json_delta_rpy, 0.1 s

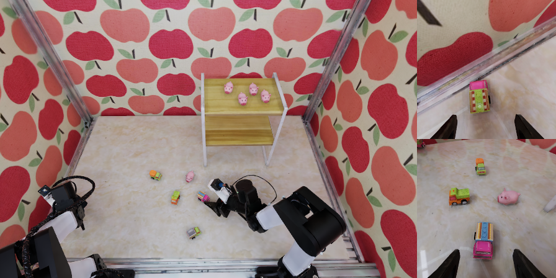R 276 -58 52, 46 76 -46, 86 -51 0, 62. L 239 496 52, 38 62 -69, 85 -53 -1, 66. Camera -110 -40 890, 63 -1 -78, -2 -100 0

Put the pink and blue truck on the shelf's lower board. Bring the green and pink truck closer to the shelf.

{"right": {"grip": 0.69}, "left": {"position": {"x": -0.6, "y": 0.1, "z": 0.1}, "rotation": {"roll": 0.1, "pitch": 0.1, "yaw": 0.1}, "grip": 0.70}}
